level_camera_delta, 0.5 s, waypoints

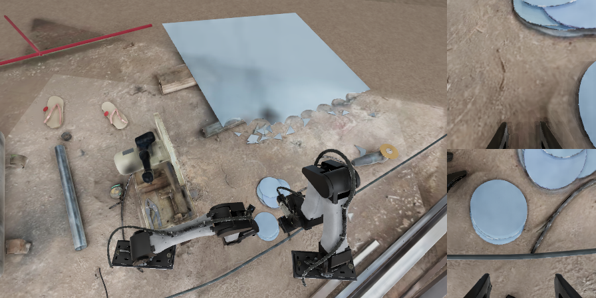R 295 1069 281, -9 98 20, 90 -1 43, 60. L 125 1208 346, 29 67 68, 85 14 -50, 31. Camera 1224, 1 85 52, 100 -2 0

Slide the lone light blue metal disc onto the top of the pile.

R499498499500497501499 L502424475496508491529
